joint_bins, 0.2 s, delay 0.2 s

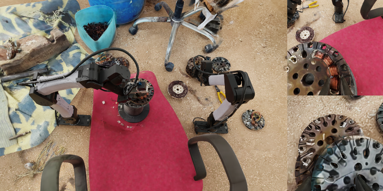R joints 11 96 36 14 11 20, 392 -375 46, 72 -5 -69, -18 -98 -12, 61. L joints -83 90 103 -62 6 8, 35 21 331, -1 -67 -74, -100 4 -3, 15. Camera -294 -22 1043, 43 2 -90, 5 -100 0

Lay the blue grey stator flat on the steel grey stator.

128 127 128 122 127 128 59 128 128 129 127 128 128 0
